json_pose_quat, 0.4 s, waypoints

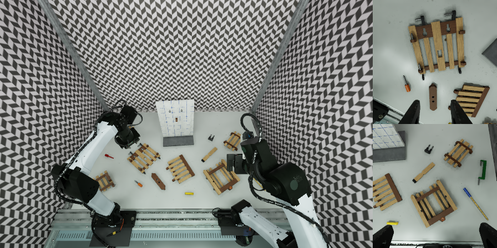R 163 -270 327, 64 2 -77, 1 -100 -2, 92. L 307 230 209, 13 4 -99, 67 -74 6, 32. Camera -113 -59 887, 63 1 -77, 0 -100 -1
{"right": {"position": [0.163, -0.270, 0.327], "rotation": [0.010, -0.941, 0.000, -0.337], "gripper": 0.092}, "left": {"position": [0.307, 0.230, 0.209], "rotation": [0.004, 0.931, 0.357, 0.069], "gripper": 0.032}}

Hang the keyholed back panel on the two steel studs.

{"left": {"position": [0.354, 0.224, 0.094], "rotation": [0.017, 0.903, 0.430, 0.021]}}
